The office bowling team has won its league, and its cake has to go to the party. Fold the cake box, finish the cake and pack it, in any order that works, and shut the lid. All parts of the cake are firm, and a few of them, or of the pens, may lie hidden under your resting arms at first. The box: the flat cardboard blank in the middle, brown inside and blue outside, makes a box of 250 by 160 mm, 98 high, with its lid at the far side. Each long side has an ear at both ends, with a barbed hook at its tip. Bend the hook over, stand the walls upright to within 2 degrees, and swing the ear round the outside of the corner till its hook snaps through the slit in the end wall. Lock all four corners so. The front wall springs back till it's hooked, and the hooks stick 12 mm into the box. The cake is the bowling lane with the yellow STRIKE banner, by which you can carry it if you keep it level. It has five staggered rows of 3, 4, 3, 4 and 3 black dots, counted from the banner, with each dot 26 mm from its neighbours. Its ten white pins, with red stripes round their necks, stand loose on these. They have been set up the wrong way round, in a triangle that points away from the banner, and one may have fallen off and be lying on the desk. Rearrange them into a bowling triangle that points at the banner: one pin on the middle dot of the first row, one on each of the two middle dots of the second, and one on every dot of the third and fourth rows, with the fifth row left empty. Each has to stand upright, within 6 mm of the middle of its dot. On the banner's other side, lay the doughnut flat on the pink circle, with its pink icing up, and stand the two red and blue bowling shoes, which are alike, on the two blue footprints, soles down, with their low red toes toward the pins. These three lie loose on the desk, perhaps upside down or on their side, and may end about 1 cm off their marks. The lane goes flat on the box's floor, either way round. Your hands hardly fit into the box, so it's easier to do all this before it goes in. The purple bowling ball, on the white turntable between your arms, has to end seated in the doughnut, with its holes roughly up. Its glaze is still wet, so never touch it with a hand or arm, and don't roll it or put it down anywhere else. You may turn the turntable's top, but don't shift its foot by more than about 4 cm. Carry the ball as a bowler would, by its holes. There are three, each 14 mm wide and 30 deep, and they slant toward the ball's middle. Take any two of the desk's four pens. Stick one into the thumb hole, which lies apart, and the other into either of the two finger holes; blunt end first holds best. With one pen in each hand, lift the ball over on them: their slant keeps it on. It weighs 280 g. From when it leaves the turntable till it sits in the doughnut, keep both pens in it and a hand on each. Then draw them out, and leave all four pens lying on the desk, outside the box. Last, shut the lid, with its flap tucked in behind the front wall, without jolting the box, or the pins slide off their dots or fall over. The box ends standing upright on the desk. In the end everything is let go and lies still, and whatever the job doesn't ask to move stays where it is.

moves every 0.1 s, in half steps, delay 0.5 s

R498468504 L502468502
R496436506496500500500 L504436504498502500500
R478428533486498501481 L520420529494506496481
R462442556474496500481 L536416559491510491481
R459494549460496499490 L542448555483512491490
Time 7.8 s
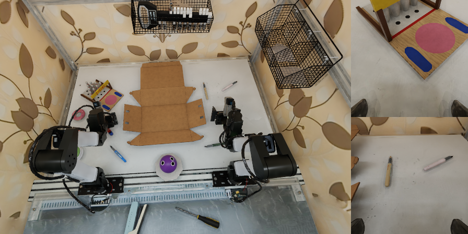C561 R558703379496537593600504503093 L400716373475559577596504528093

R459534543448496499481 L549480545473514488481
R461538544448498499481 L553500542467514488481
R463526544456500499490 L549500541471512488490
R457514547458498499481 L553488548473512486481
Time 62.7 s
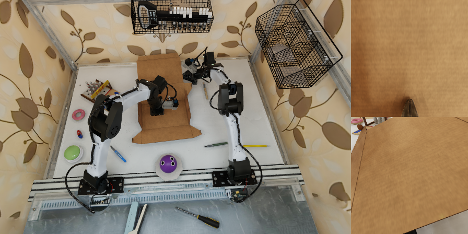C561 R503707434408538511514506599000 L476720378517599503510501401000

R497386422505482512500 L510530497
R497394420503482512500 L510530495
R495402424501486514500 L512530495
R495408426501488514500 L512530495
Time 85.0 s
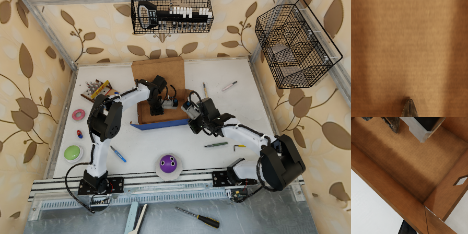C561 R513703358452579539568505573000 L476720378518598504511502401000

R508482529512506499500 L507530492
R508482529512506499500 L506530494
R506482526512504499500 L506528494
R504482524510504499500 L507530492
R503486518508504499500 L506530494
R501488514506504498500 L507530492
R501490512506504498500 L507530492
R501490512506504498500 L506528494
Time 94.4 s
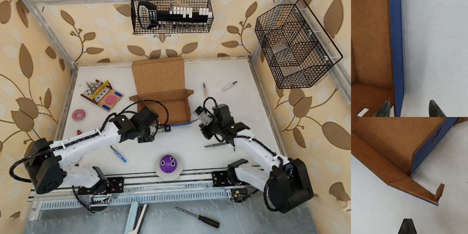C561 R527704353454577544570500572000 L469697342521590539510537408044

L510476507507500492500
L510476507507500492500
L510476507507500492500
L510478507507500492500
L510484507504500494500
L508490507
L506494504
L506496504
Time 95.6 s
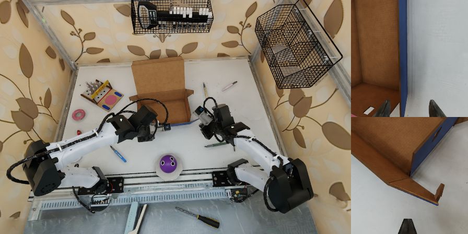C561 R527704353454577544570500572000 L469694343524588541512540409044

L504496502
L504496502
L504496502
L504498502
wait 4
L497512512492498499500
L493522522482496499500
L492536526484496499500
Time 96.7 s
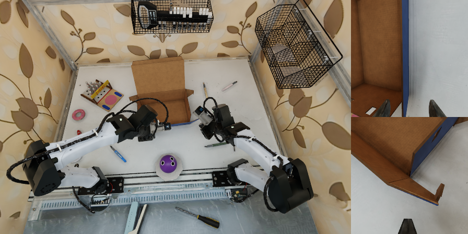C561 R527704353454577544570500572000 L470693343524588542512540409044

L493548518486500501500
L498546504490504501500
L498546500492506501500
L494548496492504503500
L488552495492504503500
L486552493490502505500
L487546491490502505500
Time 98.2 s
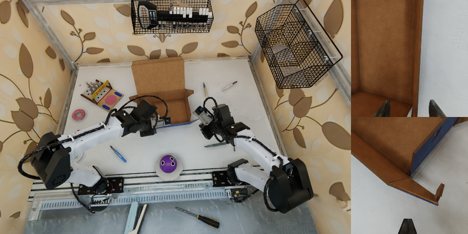C561 R527704353454577544570500572000 L470699351526588539516536408044

L485534485489502507500
L485534485490502505500
L485534485490502505500
L485532485490502505500
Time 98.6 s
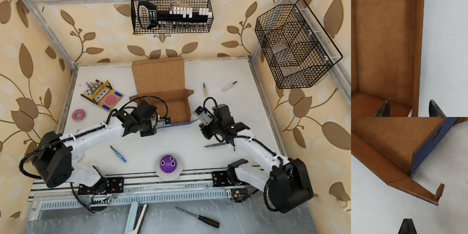C561 R527704353454577544570500572000 L471700351526588539516536408044

L487532485491502507500
L487532485491502507500
L485532485491502507500
L485532485491502507500
L485532485491502507460
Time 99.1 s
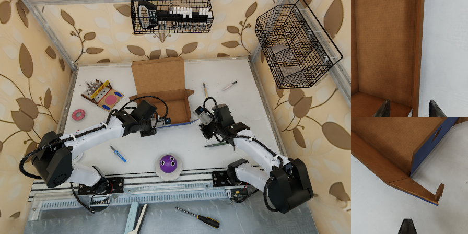C561 R527704353454577544570500572000 L470700351526588539516536408044

L485532485491502507460
L485532485491502507477
L485532485491502507500
L487530485492500505500
L487526485492500505500
L489526485492500505498
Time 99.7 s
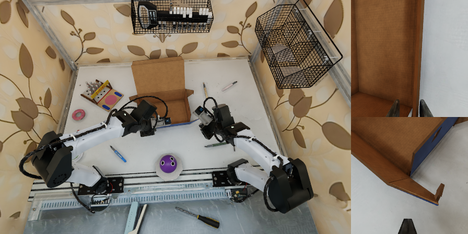C561 R527704353454577544570500572000 L470700351526588539515536408013

L489526485492500505498
L489526487492500505498
L487526487492500505498
L487526487492500505498
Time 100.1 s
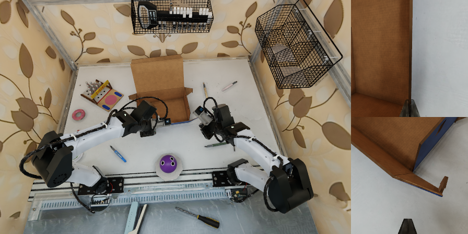C561 R527704353454577544570500572000 L470701351526588539514536408002

L487526485492500505498
L489526485492500505498
L487526485492500505498
L487526485492500505498
L487526487492500505498
L487526485492500505498
L487526485492500505498
L489526487492500505498
L486526493480500503498
L486526499470500502498
L486526505460500501498
L486528503456502501498
L485530489462504503498
L483532481462504503498
L483534479462504503498
L483534479456506503498
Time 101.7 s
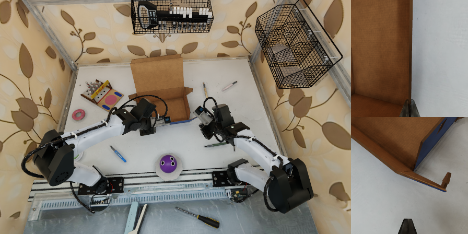C561 R527704353454577544570500572000 L470701353527590535515532407002

L483536477454506503498
L484538475452506503498
L486540471452506503498
L486540465460506503498
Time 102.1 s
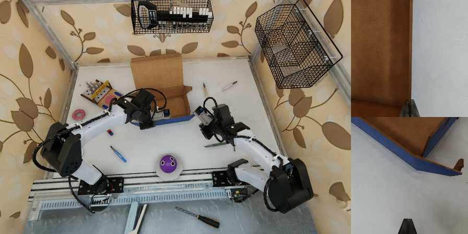C561 R527704353454577544570500572000 L470700356529592525517520404002

L487540461466506504498
L487540457472506506498
L487540457474506506498
L487540457474504506498
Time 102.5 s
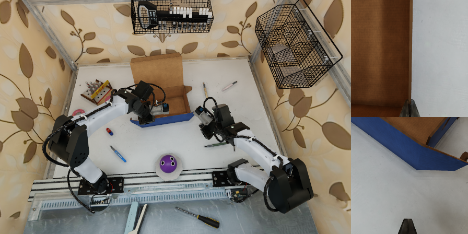C561 R527704353454577544570500572000 L470700359531594513517507402002

L487542457474504506498
L487542457474504506498
L487540457474504506498
L487542457474504506498
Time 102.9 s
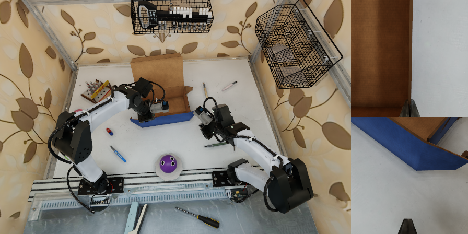C561 R527704353454577544570500572000 L469700360532594508516503401002

L487540457474504506498
L487540457474504506498
L487540457474504506498
L487542457474504506498
L500500500500500500498
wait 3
R496476528
R490450553
R487442569
R488448567504496502500
R493470546
R496488526
R495498516
R495504510
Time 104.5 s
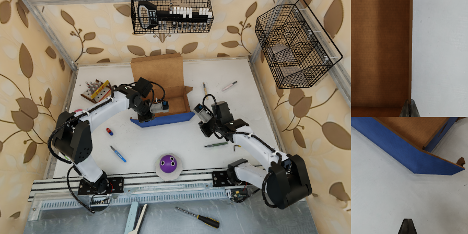C561 R526701357455578543570501571000 L469700360532594508516503401002

R497508510
R497512510
R497516510
R500522506
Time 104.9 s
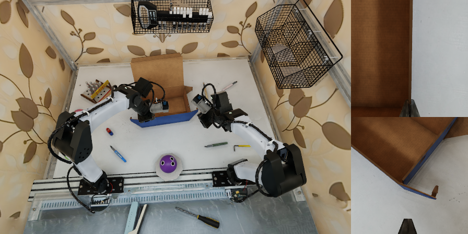C561 R525697364454578543570501572000 L469700360532594508516503401002

R500520506
R500514506
R499506508
R499504508
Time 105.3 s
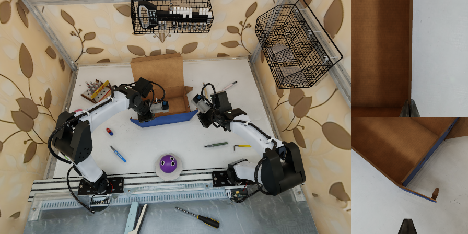C561 R525698364454578543569501572000 L469700360532594508516503401002

R500504506
R500504506
R500506506
R500506504
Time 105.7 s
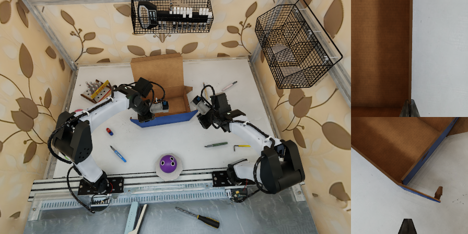C561 R525701364454578543569501572000 L469700360532594508516503401002

R500506504
R502506504
R502506504
R502506504
R500506504
R500506504
R500504504
R500504502
R502504502
R499504518
R496504536500496500500
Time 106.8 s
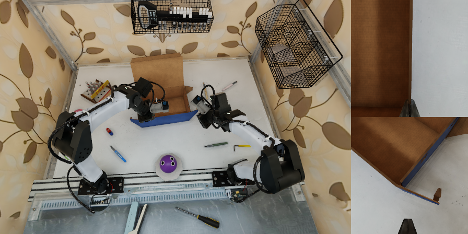C561 R524701364454577543569501572000 L469700360532594508516503401002

R491502542
R487488545506496500500
R483476545510496503500
R483476545510496503500
R481480543508496503500
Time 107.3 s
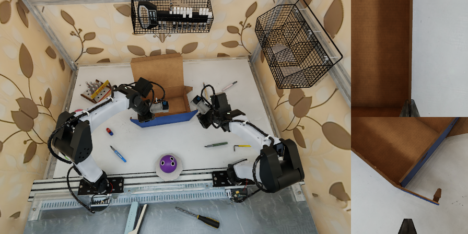C561 R525702365454578542569501573000 L469700360532594508516503401002

R481482539506498502500
R478482537506498502500
R478480535508498505500
R478480535508500505500
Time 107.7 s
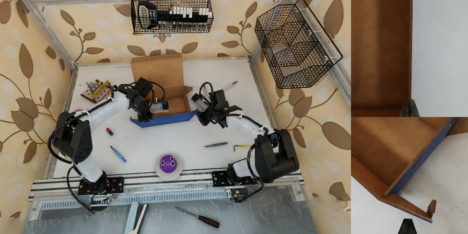C561 R524704369454579541568502573000 L469700360532594508516503401002

R474478530508500505500
R472478530508500505500
R470478530508500505500
R474478526508500503500
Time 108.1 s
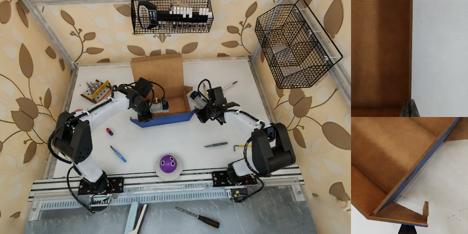C561 R522704372454580540568502573000 L469700360532594508516503401002

R478478525510500503500
R480478523510500505500
R482478523508500505500
R480478523508500505500
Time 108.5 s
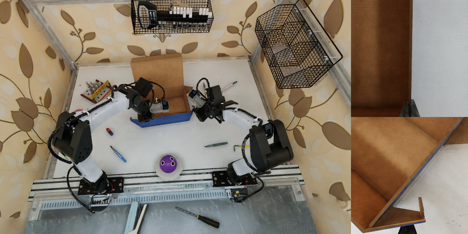C561 R521704374454580540568502574000 L469700360532594508516503401002

R480478523508500505500
R481478521510500505500
R483478521510500505500
R483478521510498505500
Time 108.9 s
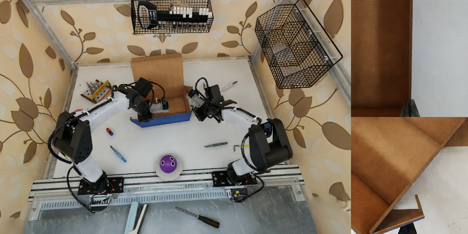C561 R520704375455580540568502573000 L469700360532594508517503401002

R483478521510498505500
R483478521510498505500
R483478521510498505500
R483478521510498505500
R483478521510498505500
R485478519508500505500
R487480515508500505500
R493486510
R498494504
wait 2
